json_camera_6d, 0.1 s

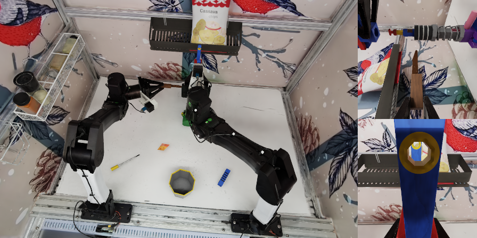R 69 -169 774, 9 -85 51, 100 8 -4, 32. L -78 -142 871, 94 -25 23, -5 57 82, 14. Camera 935, 1 -53 -85
{"right": {"position": [0.069, -0.169, 0.774], "rotation": [0.004, -0.515, -0.857, 0.996, 0.082, -0.044], "gripper": 0.032}, "left": {"position": [-0.078, -0.142, 0.871], "rotation": [0.335, 0.784, -0.523, -0.045, 0.568, 0.822], "gripper": 0.014}}

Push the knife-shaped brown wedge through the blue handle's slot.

{"right": {"position": [0.073, -0.168, 0.782], "rotation": [0.011, -0.517, -0.856, 0.994, 0.100, -0.048], "gripper": 0.000}, "left": {"position": [-0.084, -0.141, 0.855], "rotation": [0.320, 0.813, -0.487, -0.046, 0.526, 0.849], "gripper": 0.000}}
